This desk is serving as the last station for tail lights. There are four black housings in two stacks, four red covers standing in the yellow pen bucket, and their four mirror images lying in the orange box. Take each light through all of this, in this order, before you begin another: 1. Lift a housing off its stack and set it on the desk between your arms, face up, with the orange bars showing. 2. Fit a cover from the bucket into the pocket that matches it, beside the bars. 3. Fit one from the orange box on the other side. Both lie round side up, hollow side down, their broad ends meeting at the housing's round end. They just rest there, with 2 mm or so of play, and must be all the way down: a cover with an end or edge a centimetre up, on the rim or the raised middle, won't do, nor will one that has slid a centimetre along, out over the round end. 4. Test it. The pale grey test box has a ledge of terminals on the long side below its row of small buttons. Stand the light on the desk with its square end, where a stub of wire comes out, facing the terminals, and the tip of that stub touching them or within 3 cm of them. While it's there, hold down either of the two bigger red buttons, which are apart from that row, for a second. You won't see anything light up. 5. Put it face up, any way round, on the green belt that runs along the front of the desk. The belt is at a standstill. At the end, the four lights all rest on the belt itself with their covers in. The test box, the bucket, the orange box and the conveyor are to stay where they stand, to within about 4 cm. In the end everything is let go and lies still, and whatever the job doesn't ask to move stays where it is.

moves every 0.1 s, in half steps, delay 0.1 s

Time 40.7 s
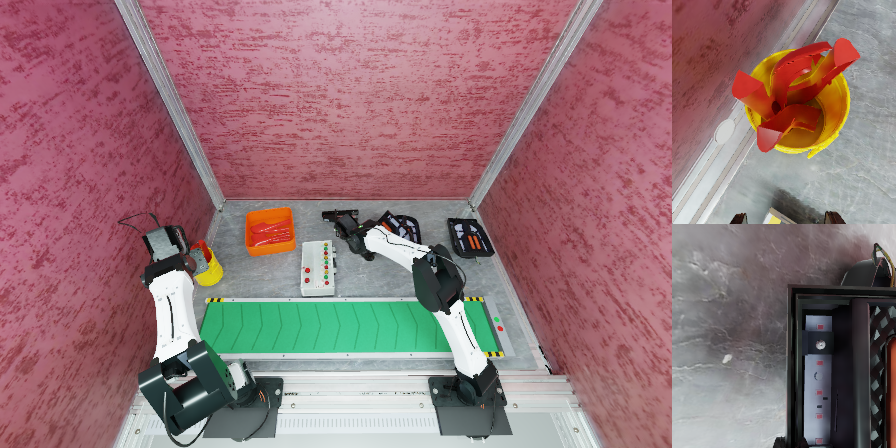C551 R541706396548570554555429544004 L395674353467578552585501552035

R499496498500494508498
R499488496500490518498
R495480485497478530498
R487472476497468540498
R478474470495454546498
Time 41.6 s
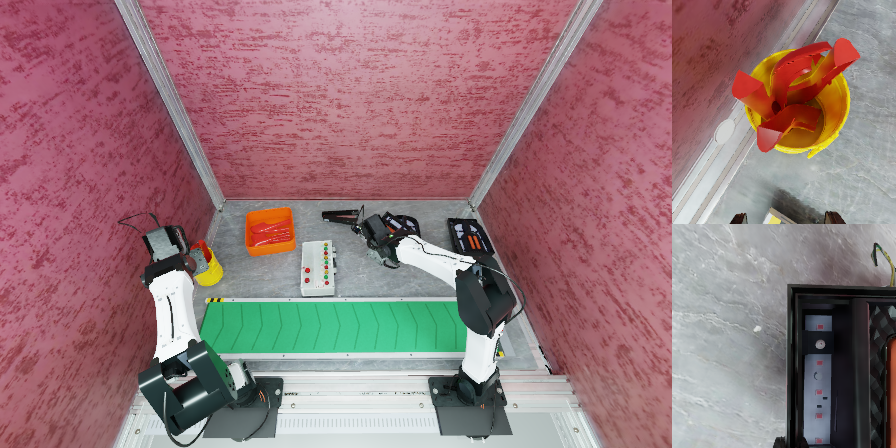C551 R542699385508580559554447565004 L395674353467578552585501552035

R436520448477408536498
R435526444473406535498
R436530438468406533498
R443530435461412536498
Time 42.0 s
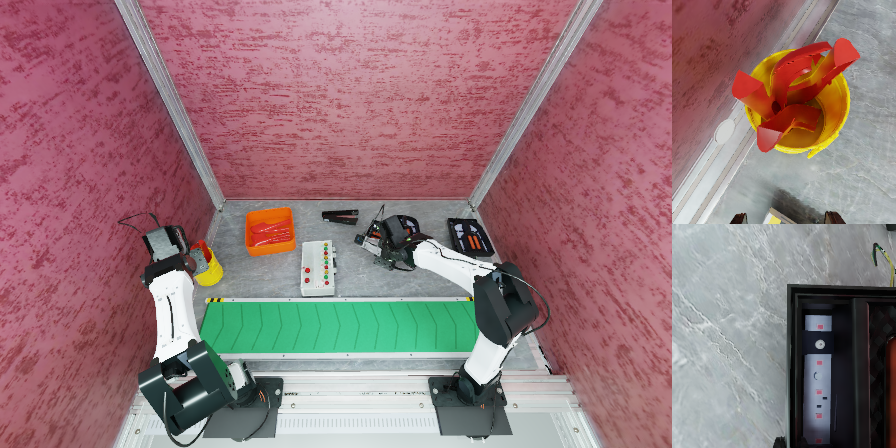C551 R538701379481586548534460585004 L395674353467578552585501552035

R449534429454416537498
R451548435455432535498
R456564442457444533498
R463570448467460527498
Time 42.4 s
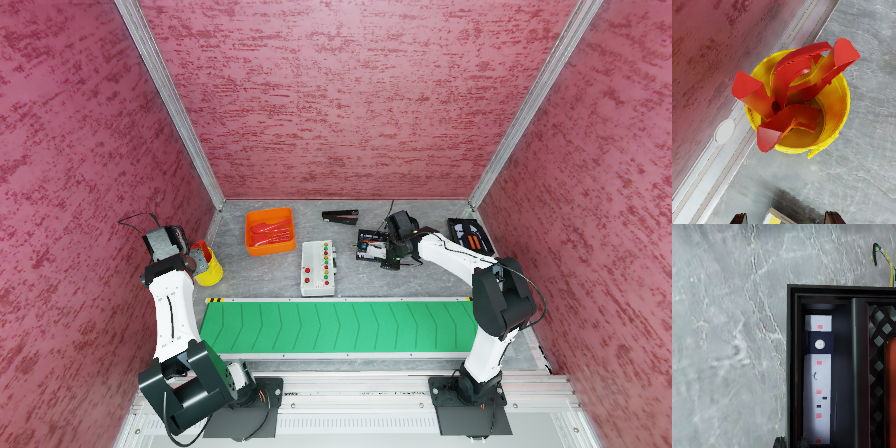C551 R535704374461589525508476597004 L395674353467578552585501552035

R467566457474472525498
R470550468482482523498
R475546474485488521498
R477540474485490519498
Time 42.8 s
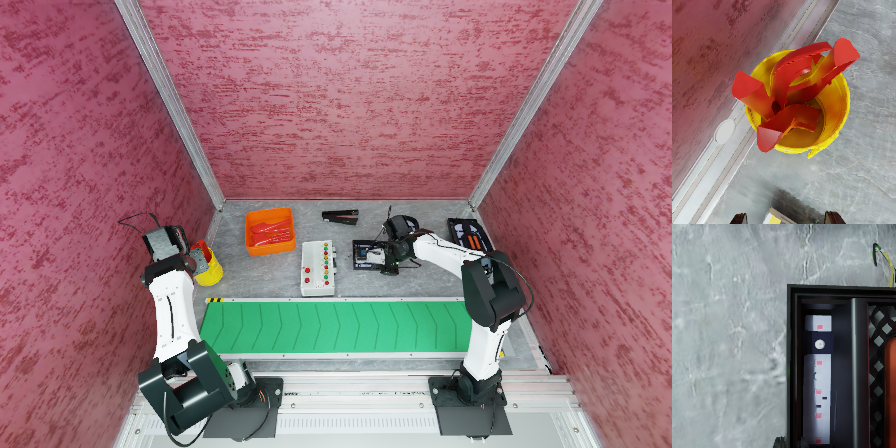C551 R533711371457589515498483598004 L395674353467578552585501552035

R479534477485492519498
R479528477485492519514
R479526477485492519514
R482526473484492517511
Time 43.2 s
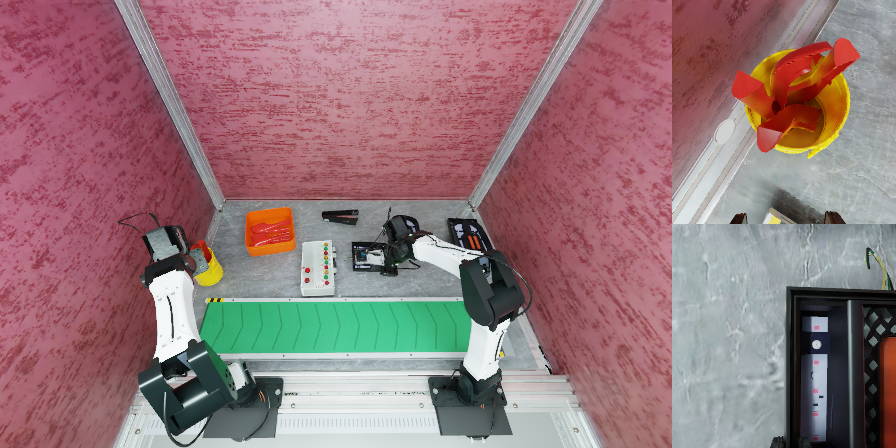C551 R532712372455588516498480598016 L395674353467578552585501552035

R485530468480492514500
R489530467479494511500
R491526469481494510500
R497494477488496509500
